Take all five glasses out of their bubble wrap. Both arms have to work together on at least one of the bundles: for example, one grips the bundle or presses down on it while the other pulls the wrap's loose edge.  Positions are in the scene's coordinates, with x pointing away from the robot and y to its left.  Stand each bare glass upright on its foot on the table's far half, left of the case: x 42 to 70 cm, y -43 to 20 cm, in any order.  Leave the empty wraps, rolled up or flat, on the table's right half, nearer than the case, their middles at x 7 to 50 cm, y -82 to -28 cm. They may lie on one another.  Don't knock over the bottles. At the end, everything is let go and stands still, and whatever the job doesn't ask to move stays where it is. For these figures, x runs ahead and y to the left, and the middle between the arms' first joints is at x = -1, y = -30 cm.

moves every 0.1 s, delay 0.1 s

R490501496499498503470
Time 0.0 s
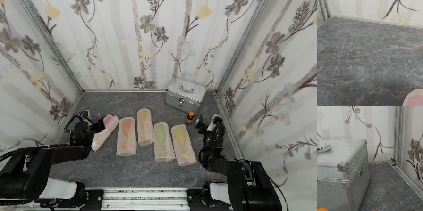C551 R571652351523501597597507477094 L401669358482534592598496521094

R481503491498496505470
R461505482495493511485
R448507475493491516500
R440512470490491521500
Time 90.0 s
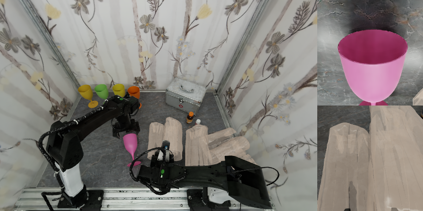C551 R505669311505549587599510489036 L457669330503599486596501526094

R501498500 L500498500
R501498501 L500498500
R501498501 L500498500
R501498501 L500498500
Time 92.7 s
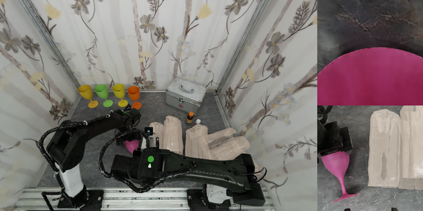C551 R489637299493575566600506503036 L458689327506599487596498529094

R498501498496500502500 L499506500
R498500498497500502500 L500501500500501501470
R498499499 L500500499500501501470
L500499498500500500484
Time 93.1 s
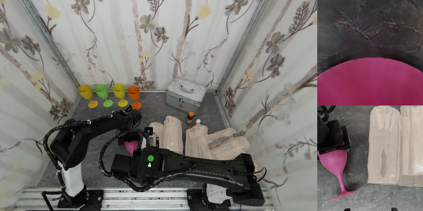C551 R489638298493576564600506503036 L458692327504599487596500529080

L499498498499500500485
L499489498501501500485
L500479498503502500485
L500457499508504500490
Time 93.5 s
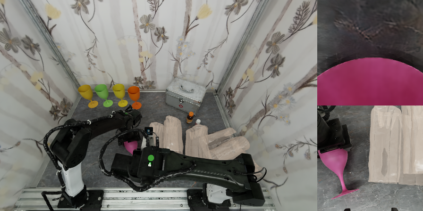C551 R488638298492577563600507503036 L458692327504599487596500529080

L500436500512505499490
L503418508517506496490
L503411514520507495490
L504416520522509496490
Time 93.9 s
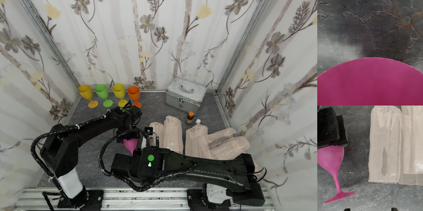C551 R488638298492577563600507503036 L460676328504600498597496524080

L504423523523510498490
L506427529525511498490
L508427535528512498490
L510426539529512497490
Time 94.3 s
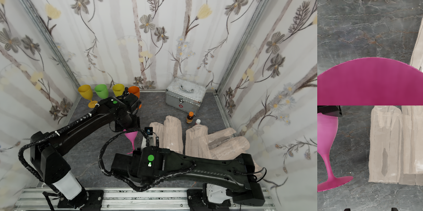C551 R488638298492577563600507503036 L463655336507598519599490513080

L511424540530512496490
L509435534526510497490
L507447528522508497490
L505465519515506498490
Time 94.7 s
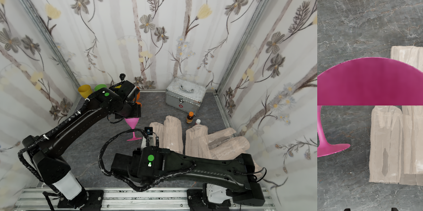C551 R488638298492577563600507503036 L465639346512591539599486501080

L504475513511504497490
L504480510509503497490
L504481509508502496490
L504482509508501496490
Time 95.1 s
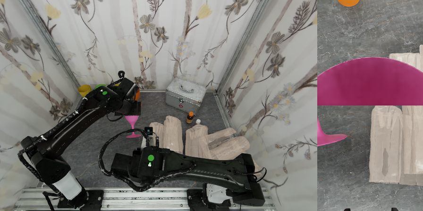C551 R488638298492577563600507503036 L466635348513589545599488496080

L504482509507501496490
L503483507507501496490
L502485505505500497490
L501489503504500497490
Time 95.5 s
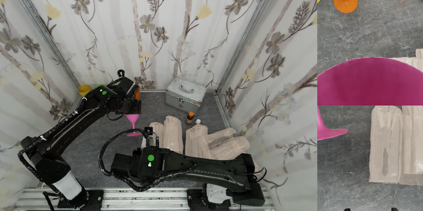C551 R488638298492577563600507503036 L467633350514587548599487494080

L500491500502500498490
L499494499
L499497499
hold
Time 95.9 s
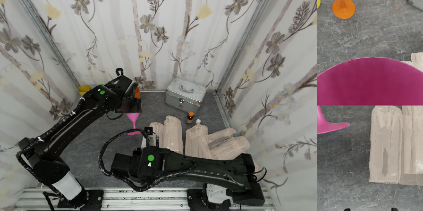C551 R488638298492577563600507503036 L467631351516585550599485494080

hold
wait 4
L500501499
L500502499
L500502499
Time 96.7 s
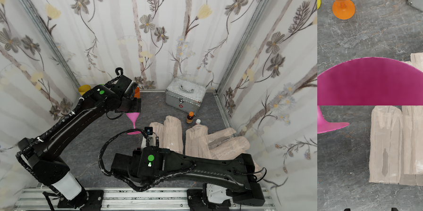C551 R488638298492577563600507503036 L467630351516585550599485494080

L500503499
L500503499
L503503507504502500490
L506503515508503499490
L512504532516506498490
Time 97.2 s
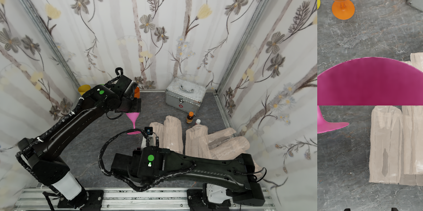C551 R488638298492577563600507503036 L468631351517584551599485493080

L517502546524509497490
L521498557530510496490
L524493562535511495490
L526486565538512494490
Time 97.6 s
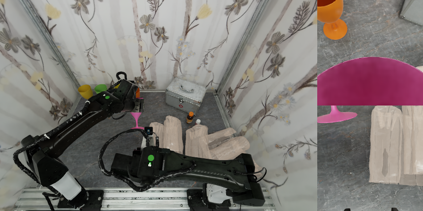C551 R488638298492577563600507503036 L471636361523576561597486482080

L527484566539512494490
L528488567538512494490
L530498566537513494490
L530517561532512495490
